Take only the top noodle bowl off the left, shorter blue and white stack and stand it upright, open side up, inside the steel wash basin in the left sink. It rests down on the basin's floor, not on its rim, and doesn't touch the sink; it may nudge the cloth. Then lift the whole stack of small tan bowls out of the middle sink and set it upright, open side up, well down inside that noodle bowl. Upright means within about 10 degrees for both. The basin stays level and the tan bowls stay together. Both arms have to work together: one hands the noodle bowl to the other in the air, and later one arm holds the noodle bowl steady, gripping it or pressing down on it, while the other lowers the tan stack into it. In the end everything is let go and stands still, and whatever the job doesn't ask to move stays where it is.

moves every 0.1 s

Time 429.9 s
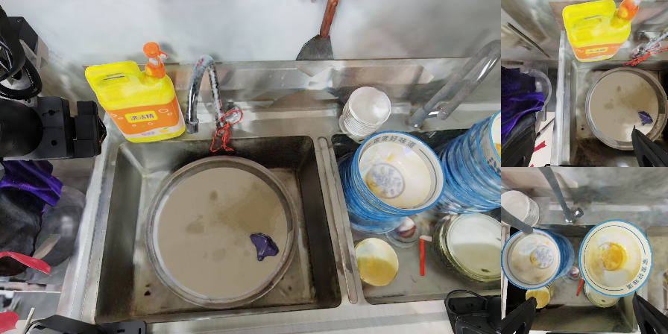C566 R635589313496588547599499510092 L439589302495588548600501508092

R497503498500502501500
R495506496499505502500
R490513491499511505492
R484515488501516507492
R480517483501521509491
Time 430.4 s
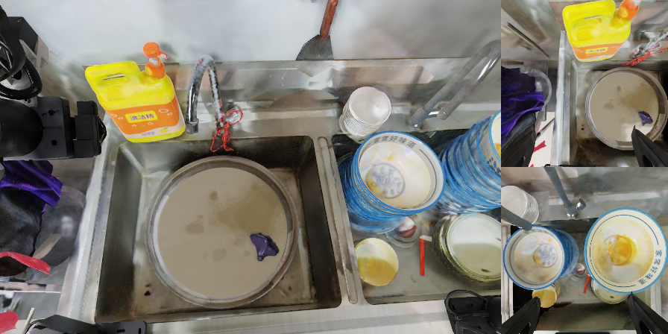C566 R631596310495590544600504502083 L439589302495588548600501508092

R480518482500524511494
R481520483500527511491
R482521484500528511494
R482521483500529512491
R483520484500529512493
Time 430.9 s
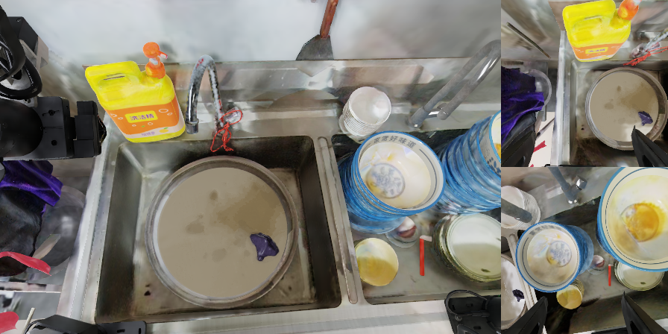C566 R621606303495591542596517475069 L439589302495588548600501508092

R483520484500529512491
R483521485500529511494
R483521485500530511491
R484521486500531512494
R484521486501531512491
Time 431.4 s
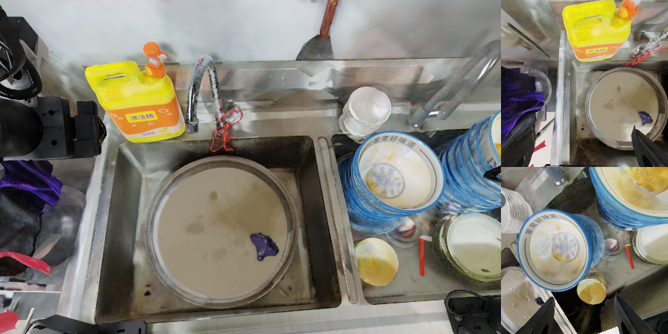C566 R612617296495592539582526448054 L439589302495588548600501508092

R484521486501531512494
R484521486501531512491
R484521487501531512494
R486523492501528511493
R489524497501525509495
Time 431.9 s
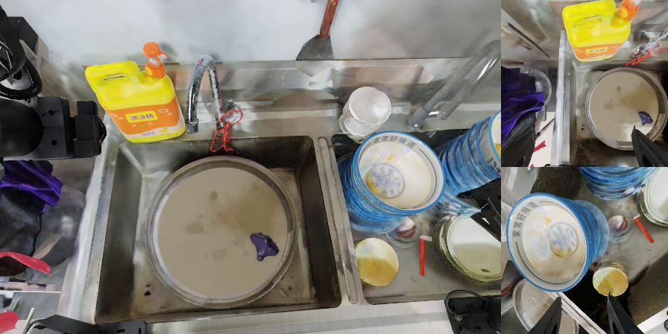C566 R604628290495592538559533426041 L439589302495588548600501508092

R495517499502519506500
R499516503501513503500
R500514507502508502500
R501515508502505500500
R502514506501503499500
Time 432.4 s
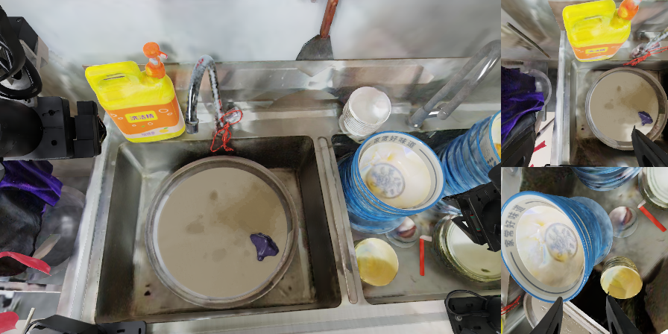C566 R602635291494592538548536420040 L439589302495588548600501508092

R503511505501503499500
R503507505501503499500
R503506505
R503507506
R504508506
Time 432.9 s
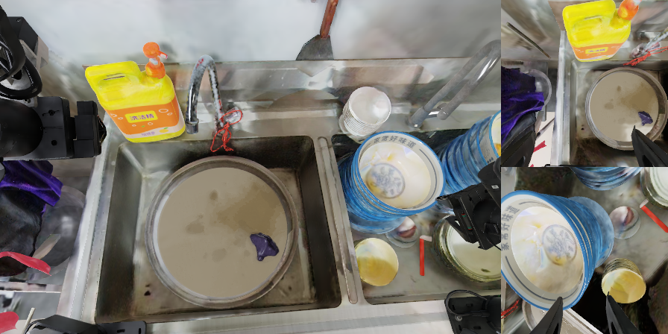C566 R601639292495592539547536419040 L439589302495588548600501508092

R504508505
R503505504
R503503502
R502501502
R502500502
R502500503
R502500503
R502500503
R502500502
R502500502
R502500502
R502500502
R502500502
R502500502
R502505503
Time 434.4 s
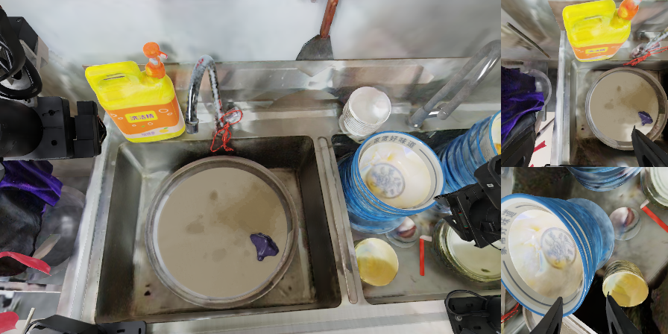C566 R602641293495592539545537419040 L439589302495588548600501508092

R501510504
R502515505501500498490
R502516505501500498490
R503514505501500497500
R503509504
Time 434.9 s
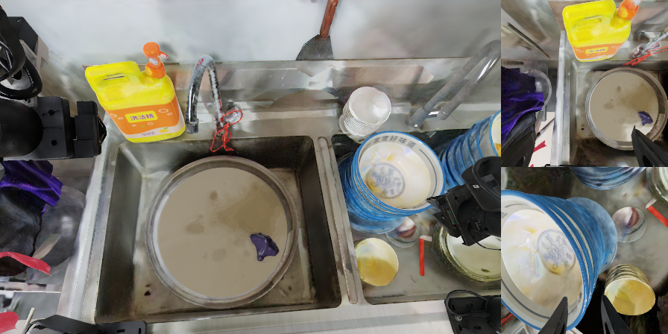C566 R601646295495592540545537419030 L439589302495588548600501508092

R503507504
R503507504
R504508504
R504507504
R503506504
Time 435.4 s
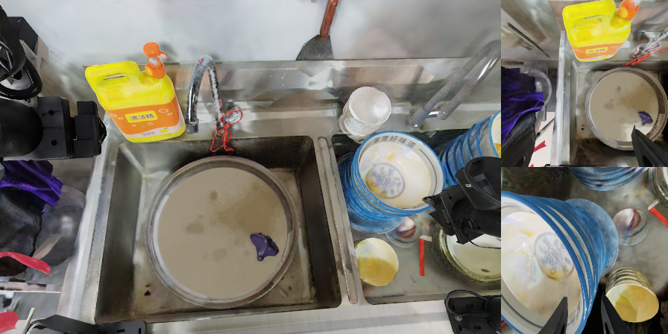C566 R601649296496592540545537419030 L439589302495588548600501508092

R502506504
R503505502
R503503501
R502501501
hold
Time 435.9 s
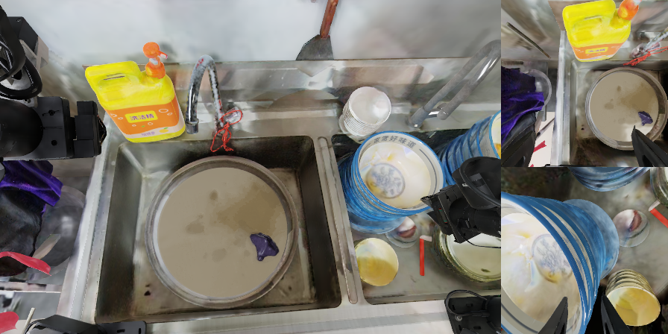C566 R602651297497592540546537419030 L439589302495588548600501508092

hold
R502499501
R502500501
hold
hold
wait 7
